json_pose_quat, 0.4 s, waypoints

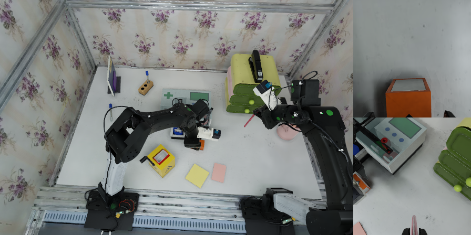R 284 -224 268, 55 41 -73, 64 -77 5, 6. L 262 -31 39, -4 -34 -94, -99 11 0, 59. Camera -157 49 885, 54 2 -84, 5 -100 1
{"right": {"position": [0.284, -0.224, 0.268], "rotation": [0.104, -0.871, -0.322, -0.355], "gripper": 0.006}, "left": {"position": [0.262, -0.031, 0.039], "rotation": [0.131, 0.659, -0.732, 0.116], "gripper": 0.059}}

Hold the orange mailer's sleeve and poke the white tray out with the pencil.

{"right": {"position": [0.283, -0.224, 0.268], "rotation": [0.105, -0.872, -0.322, -0.354], "gripper": 0.000}, "left": {"position": [0.262, -0.032, 0.029], "rotation": [0.126, 0.667, -0.725, 0.116], "gripper": 0.060}}
